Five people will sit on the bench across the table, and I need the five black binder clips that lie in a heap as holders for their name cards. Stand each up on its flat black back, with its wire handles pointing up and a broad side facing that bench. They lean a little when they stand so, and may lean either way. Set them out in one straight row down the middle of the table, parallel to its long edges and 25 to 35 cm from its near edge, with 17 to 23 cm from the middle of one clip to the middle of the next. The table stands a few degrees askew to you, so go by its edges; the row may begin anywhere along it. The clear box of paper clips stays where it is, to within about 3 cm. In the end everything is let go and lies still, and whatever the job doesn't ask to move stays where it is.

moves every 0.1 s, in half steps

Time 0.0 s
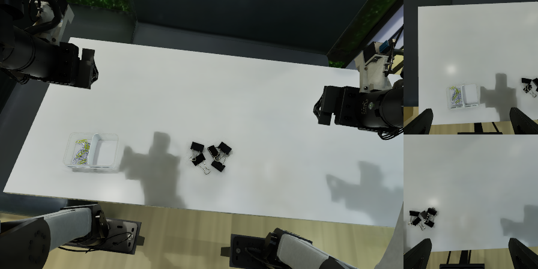C564 R581601311506588547599500489092 L445601325505588548600499490093

R486516502492480499500
R474532503486462498500
R457556508475434495500
R441572510469414494500
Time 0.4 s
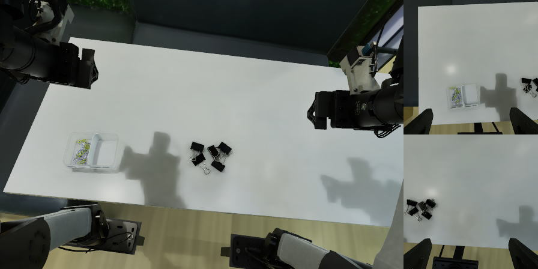C564 R579605311502591542600498501092 L445601325505588548600499490093

R431582511466400490494
R429582509468392486494
R430582507471390482492
R434582507473388477495
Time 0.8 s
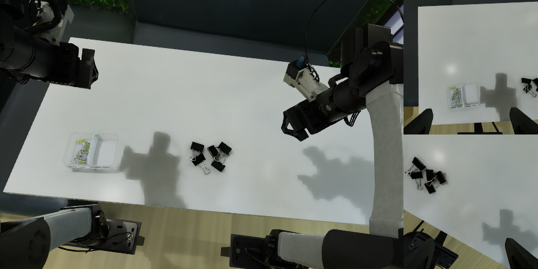C564 R566620314490598518582498557084 L445601325505588548600499490093

R440582506478390469495
R446582507481390464500
R451582509489392461495
R455582510491394459500
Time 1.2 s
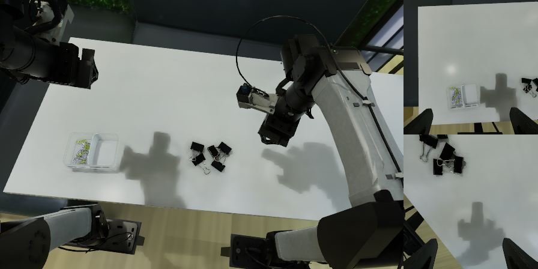C564 R555634316500600506537494593078 L445601325505588548600499490093

R455582510496394456495
R457582510498394454500
R459582509504396453495
R461580509508396453500
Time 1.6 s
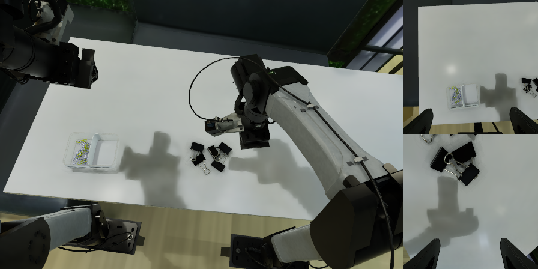C564 R544648318514598515482488598072 L445601325505588548600499490093

R463578507512400454500
R465574507514402456500
R474560503515414462495
R480546503514426468495
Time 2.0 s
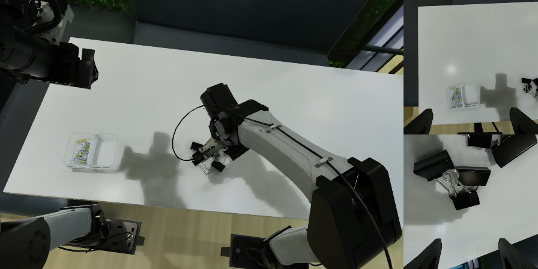C564 R536661321519592533437486576067 L445601325505588548600499490093

R494520499509450477500
R502500498504472483500
R504488501505486491500
R501488504505492495500
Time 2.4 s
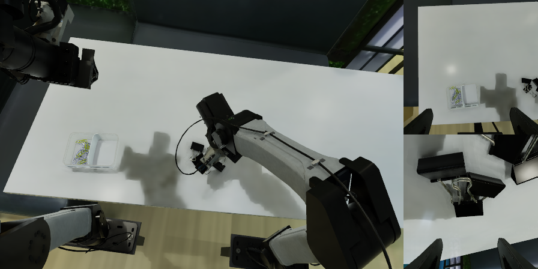C564 R536664320520591536425490566066 L445601325505588548600499490093

R500488502506494497500
R500488500506496497500
R500492500
R500496500
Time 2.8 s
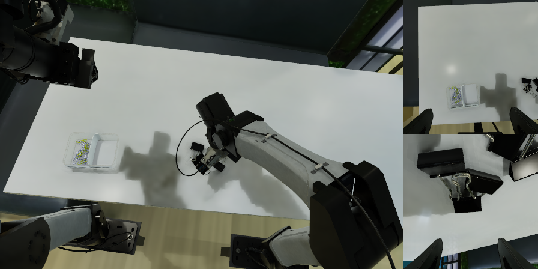C564 R535663320521590539424490564066 L445601325505588548600499490093

hold
hold
hold
R495520493496498501500
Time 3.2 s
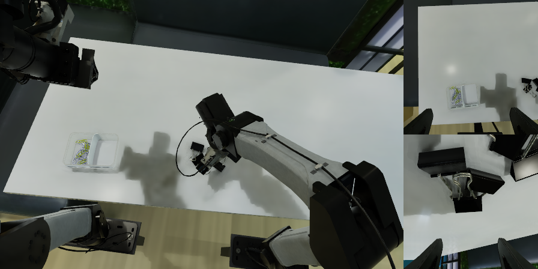C564 R536663320521590539424490564066 L445601325505588548600499490093

R490540483492498501500
R492548483492498499500
R494552487492500499500
R497552490492500499500
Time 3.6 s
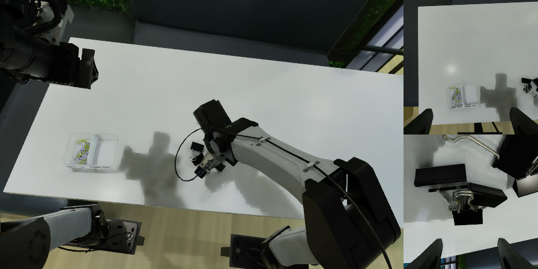C564 R534668319520589540422490562066 L445601325505588548600499490093

R499550492492502499500
R497546494492502501500
R496544499494502501500
R497534496494502501500
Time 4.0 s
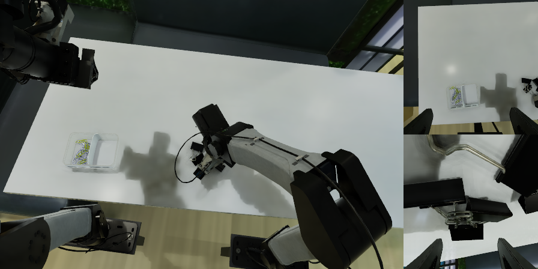C564 R534672320520589540422489562066 L445601325505588548600499490093

R499526492492502499500
R501520492492502501500
R499518494494502501500
R499518494494502501500
R499518494494502501500
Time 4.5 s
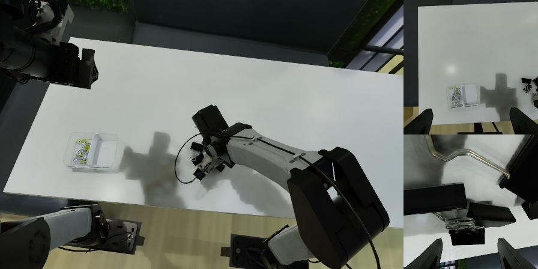C564 R534674320520590539422490562066 L445601325505588548600499490093

R499516494494502501500
R499510496
R498504498
hold
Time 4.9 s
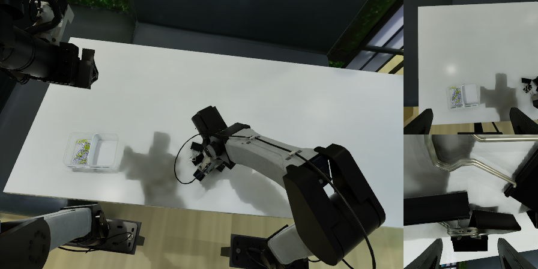C564 R534675319521590538423491563066 L445601325505588548600499490093

hold
hold
hold
hold
R500504500500500500494
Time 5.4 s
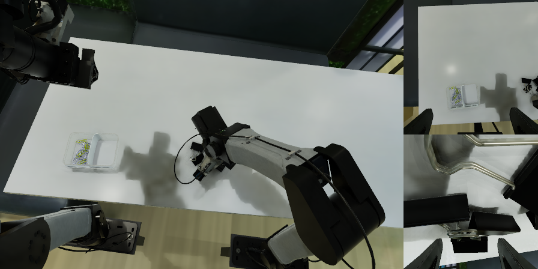C564 R534675319520590537423491563065 L445601325505588548600499490093

R500508502500500500494
R500508502500500500489
R502506500500500500489
R502504500500500500489
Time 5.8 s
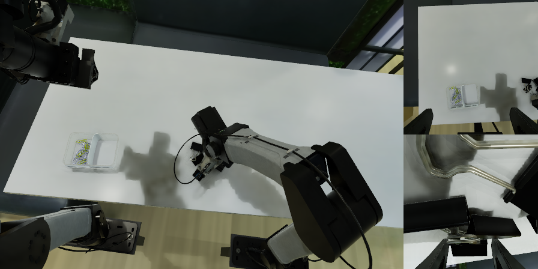C564 R534676319520591537423491563052 L445601325505588548600499490092

R502504498500500500489
R502504498500500500489
R502502498500500500489
R504496497500500500489
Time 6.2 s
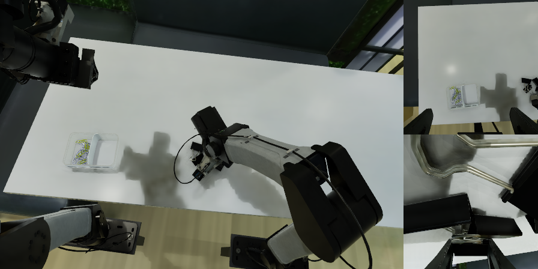C564 R533676319520590538423491563040 L445601325505588548600499490092

R504492497500500498489
R501478496500500498494
R502464498500500500494
R500438502502500500494
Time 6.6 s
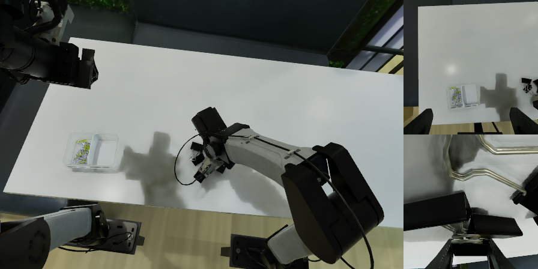C564 R535676317522591534423495563039 L445601325505588548600499490092

R492412513506500503504
R485418524511500507500
R484440528513500508500
R490464517511500507500
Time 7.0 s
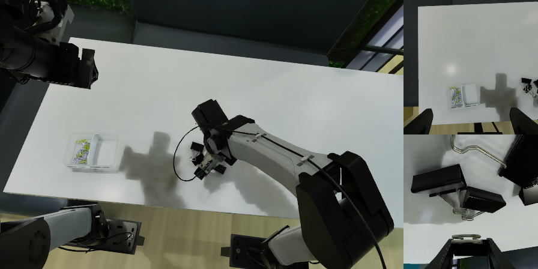C564 R534669318522591535423494563039 L445601325505588548600499490092

R493472511507498505500
R493472511506498503500
R493472509506498503500
R493474511506500503500
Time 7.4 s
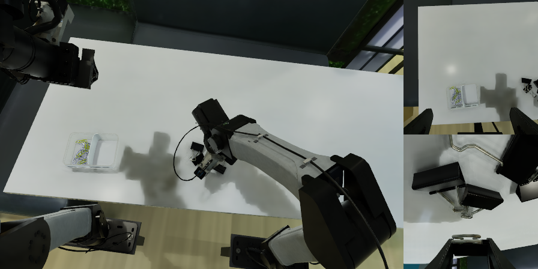C564 R534668318521591535423493563039 L445601325505588548600499490092

R495480511506500503500
R497490506
R498496502
R500500502
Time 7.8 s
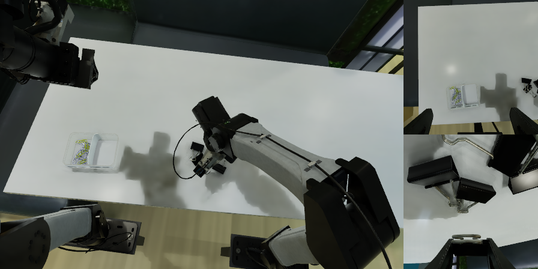C564 R534665319520591538423491563039 L445601325505588548600499490092

hold
R537502505491516507500 L528522496492510501500
R574502508482532515500 L557542492486520502500
R615504515473552526500 L587566488478528505494
R629506515470562534500 L599576489477530507494
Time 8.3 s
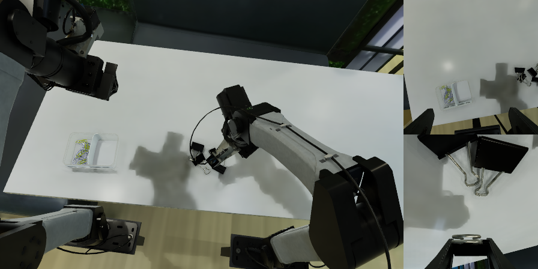C564 R549664321520595525439492579039 L457608323512592538597498476088

R631512517472566544500 L604584490475532511492
R627522513472564550500 L604588490474530514494
R625526512475564556500 L604590490474530516493
R623524514481564557500 L604588490476530515500
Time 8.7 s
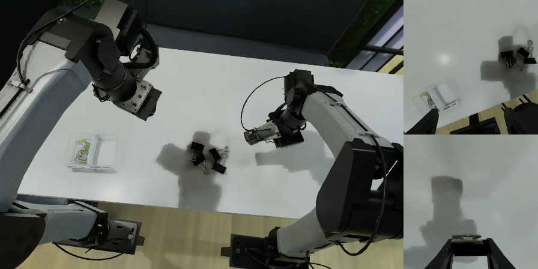C564 R575664324505600506479495598039 L477623321513597520589497454079

R622520520490564560500 L602588491478532517494
R620520522496564561500 L604588490478532519500
R620520524502566562500 L604588490479532521494
R621520526508568563500 L606586492481534523500
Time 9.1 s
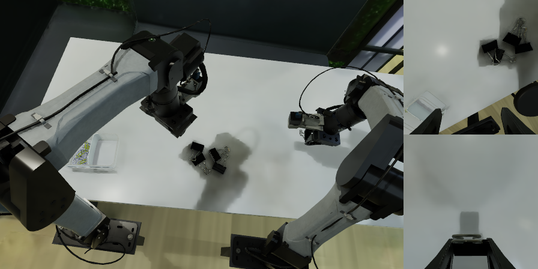C564 R597665326483598506514497599039 L493637317506600503579497438072

R623518528516570562500 L611578499487534520494
R623516532520574562500 L616568505490536517495
R624514534526576559500 L618568507492536517493
R626514536530578559500 L616570505490538519500
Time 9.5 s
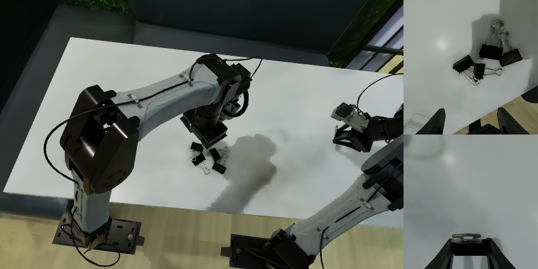C564 R623666330464590526552496585039 L512653315494599492565498424063

R626514536536580558500 L601564503492536519495
R628512536540580557500 L589556504494534517500
R632512535544580555500 L556530509499522510500
R634508537549582552500 L528508514504512501500
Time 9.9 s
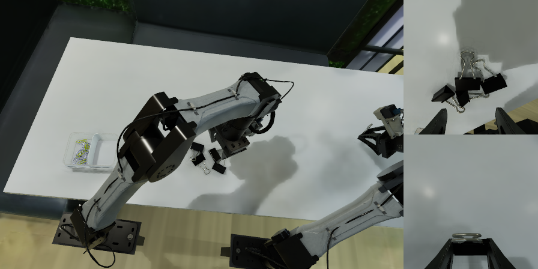C564 R652667335469571563585492551039 L527665313481597486550498414059

R633508533551582550500 L510494515506506499500
R624510526552580556500 L506490515506504499500
R599532513547572564500 L506490515506504499500
R581554503541564569500 L504492514506504499500
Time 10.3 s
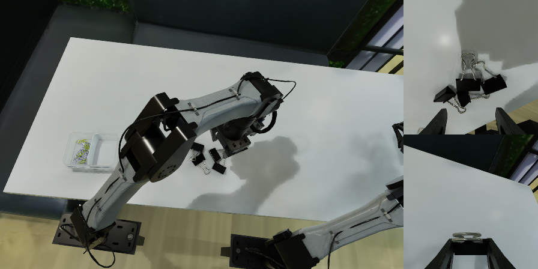C564 R678661341497545589596478514039 L528664314481597487550499413059

R537588493523542570500 L501496510
R504614487509526565500 L501500506
R486610486501512550500
R484590486499506534500
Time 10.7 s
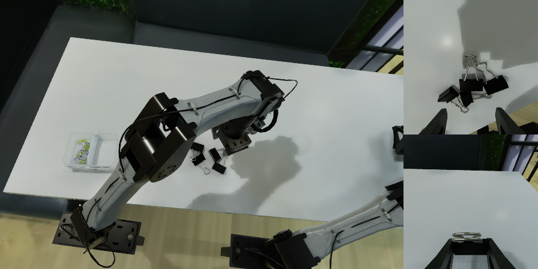C564 R685668342506534594600499494039 L528663315481598490548500412059

R486568486499502524500
R486556488500500516500
R486552488500500516500
R484554486498500516500
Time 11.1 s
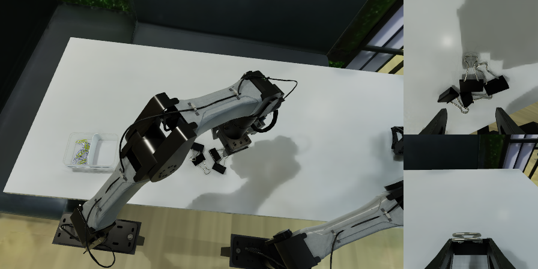C564 R685669342506534594600501493039 L528663315481598490548500412059

R484556486498500516500
R484556486498498514500
R488546487498498512500
R493528491499500508500
